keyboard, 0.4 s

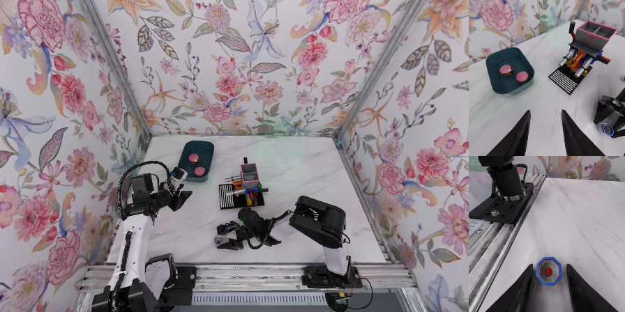R -52 863 253, -86 49 -13, -15 0 99, 49. L -186 696 394, 52 56 64, 78 0 -63, 47. Camera 882, 1 77 63, 100 -1 0

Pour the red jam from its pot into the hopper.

R> x3
